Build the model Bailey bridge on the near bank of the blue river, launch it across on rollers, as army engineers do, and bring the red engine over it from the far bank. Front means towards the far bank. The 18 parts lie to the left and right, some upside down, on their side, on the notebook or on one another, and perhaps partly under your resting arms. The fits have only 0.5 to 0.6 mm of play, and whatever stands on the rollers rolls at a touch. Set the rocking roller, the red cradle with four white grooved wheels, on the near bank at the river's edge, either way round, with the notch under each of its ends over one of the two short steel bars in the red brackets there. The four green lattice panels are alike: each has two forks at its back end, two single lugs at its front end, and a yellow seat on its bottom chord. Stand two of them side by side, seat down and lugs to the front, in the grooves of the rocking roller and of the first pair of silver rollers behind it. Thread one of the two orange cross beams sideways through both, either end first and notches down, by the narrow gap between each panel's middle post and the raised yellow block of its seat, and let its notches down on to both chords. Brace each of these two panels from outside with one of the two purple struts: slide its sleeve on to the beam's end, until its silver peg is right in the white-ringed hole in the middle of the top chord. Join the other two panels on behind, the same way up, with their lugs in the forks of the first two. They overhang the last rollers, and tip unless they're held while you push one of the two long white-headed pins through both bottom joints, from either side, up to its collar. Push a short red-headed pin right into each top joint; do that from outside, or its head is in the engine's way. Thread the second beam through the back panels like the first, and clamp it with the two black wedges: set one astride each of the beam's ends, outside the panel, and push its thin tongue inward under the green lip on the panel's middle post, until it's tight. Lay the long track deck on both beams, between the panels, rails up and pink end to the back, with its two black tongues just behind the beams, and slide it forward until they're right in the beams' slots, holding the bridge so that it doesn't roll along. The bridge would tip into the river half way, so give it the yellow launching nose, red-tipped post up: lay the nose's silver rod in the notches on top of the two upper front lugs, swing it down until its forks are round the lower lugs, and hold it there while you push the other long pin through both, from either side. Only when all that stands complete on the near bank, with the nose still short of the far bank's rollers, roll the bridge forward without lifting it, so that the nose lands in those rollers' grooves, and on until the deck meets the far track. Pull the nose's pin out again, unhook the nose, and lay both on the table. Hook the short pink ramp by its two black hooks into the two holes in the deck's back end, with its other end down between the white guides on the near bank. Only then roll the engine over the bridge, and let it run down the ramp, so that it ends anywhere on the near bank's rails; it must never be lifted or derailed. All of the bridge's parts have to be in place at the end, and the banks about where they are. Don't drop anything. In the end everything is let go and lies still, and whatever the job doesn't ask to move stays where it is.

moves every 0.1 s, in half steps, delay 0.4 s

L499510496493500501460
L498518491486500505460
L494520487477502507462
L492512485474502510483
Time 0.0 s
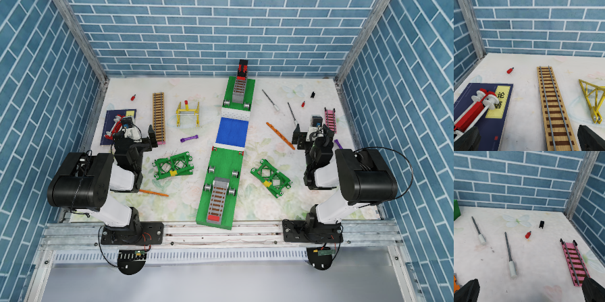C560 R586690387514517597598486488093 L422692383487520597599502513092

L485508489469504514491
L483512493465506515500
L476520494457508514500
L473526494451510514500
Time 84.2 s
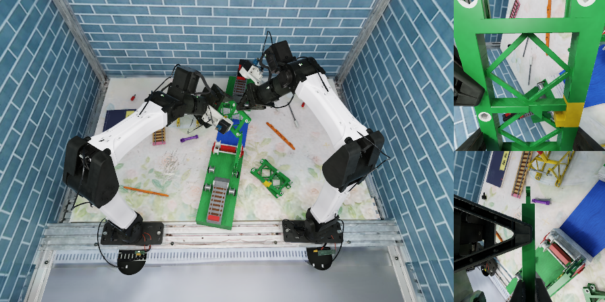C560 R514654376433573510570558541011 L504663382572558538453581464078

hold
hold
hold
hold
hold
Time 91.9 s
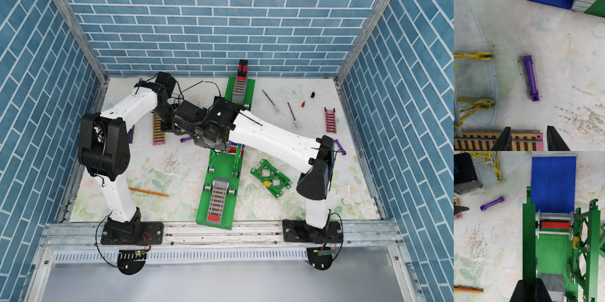C560 R495667354498589546599509488011 L461701386522597512509510401034

R513548518508508482490 L520524496488490508500
R513548518510508484490 L516522494488492508500
R516546518510508484490 L513518494488494505500
R517550517508508482490 L514516495490494504500
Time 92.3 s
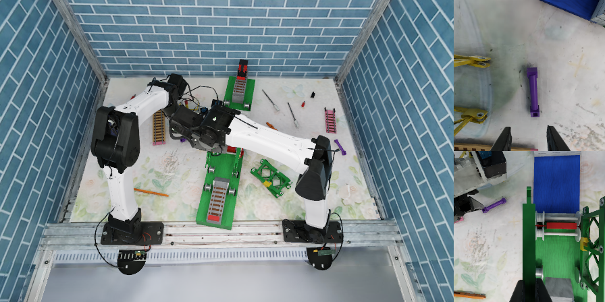C560 R493670354498588548599510486011 L465706388517598508519505402034

R519546515508508482490 L509514492491496502500
R519542515510508484490 L508514491493498504500
R519538515508508482490 L505514490493500504500
R519534515510508484490 L505514490493500504500
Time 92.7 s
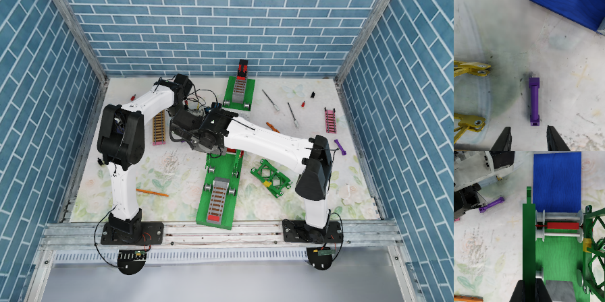C560 R493673354499588548599509486011 L467707389515599507523503403034

R519528515508508485490 L505514490493500504500
R519528515510508484490 L505512490493500504500
R519528515510506484490 L505512490494502502500
R519528515510506484490 L502506493
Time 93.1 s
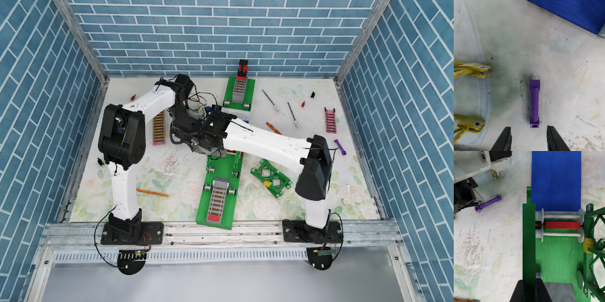C560 R493676354500588548599508486011 L468707389515599507524503403034

R516526512508506485490
R512518511506504489490
R508508506505504493490
R505500503
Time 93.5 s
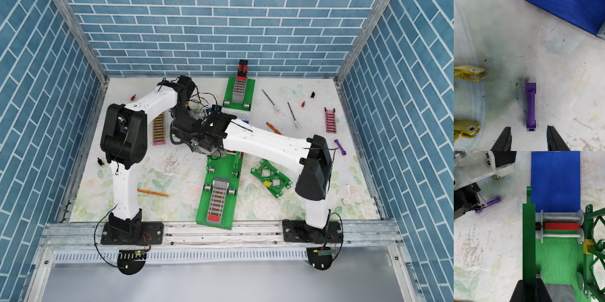C560 R493676355501587549599507485011 L469709388514599504524501403034

hold
hold
hold
hold
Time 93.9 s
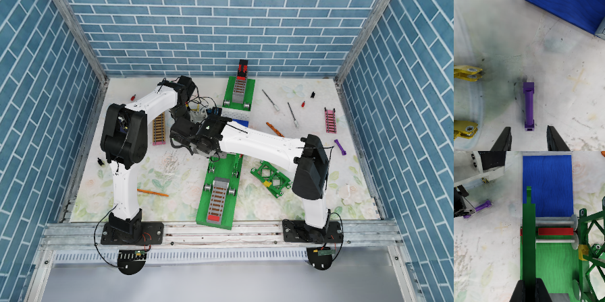C560 R495679356507586551598502483011 L469709388513599503524500403034

L502506506
R497502500 L504512510503498497500
R497504500497498500490 L502526509
R497506500 L502536506
R497504500 L501534502
R497504500 L500536500
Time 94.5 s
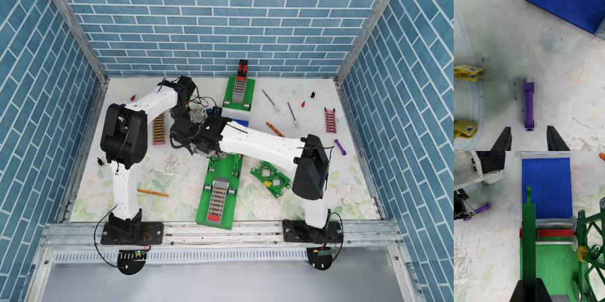C560 R495679356507585552598502482011 L469709388513599503524500403034

R497506500 L502532499
R499506498497498500490 L500530497
R499508498497498497490 L499530496
R499510498 L500528497
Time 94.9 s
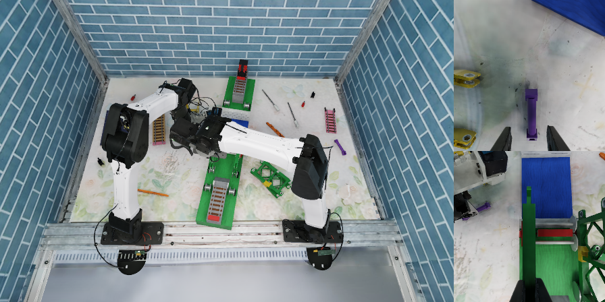C560 R495680356508585552598502482011 L469713389514599505524501403034

R499510498 L502526496497500500500
R499506498 L502524496
R499506498497498500490 L502522496
R499506498 L502518496
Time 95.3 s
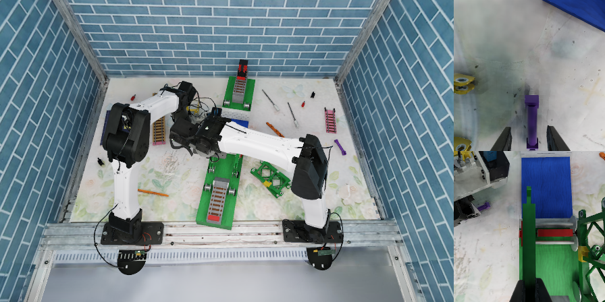C560 R495680356508585552598501482011 L469716388514599505524502403034

R499508498 L500514494
R499508498 L499514493
R499506498 L501512492
R499506498 L500510494
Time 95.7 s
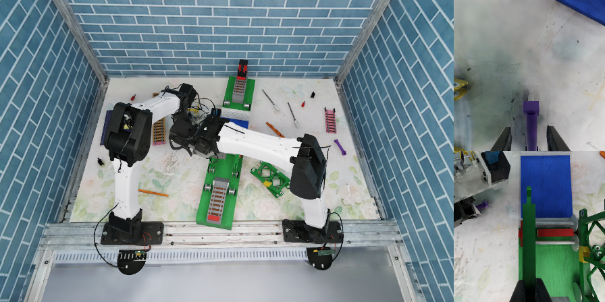C560 R495681356509585551598500482011 L469719388514599504524501403034

R499506498 L500508494
R499504498 L500508494
R500504497 L500508494
L502504496
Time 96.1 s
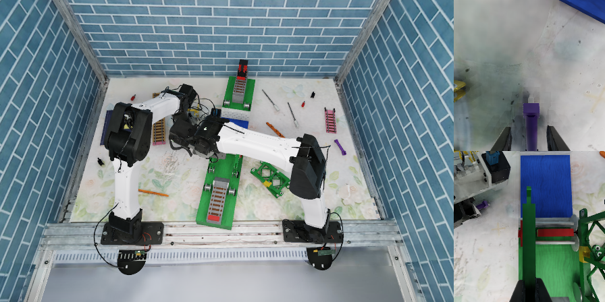C560 R495681356509585551598500482011 L469719388514599504524501403034

hold
hold
hold
hold
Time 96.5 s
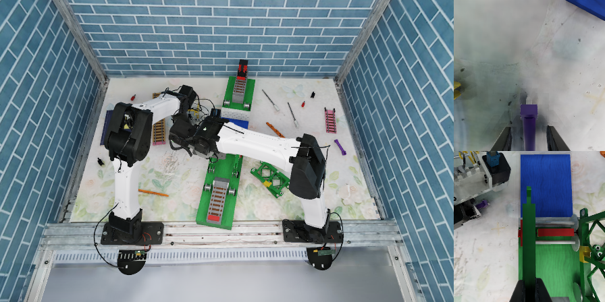C560 R495682356509586551598500483011 L469720388514599504524501403034

hold
hold
R500498503 L502500499497498500467
R498500504503500500490 L500500500499498498467
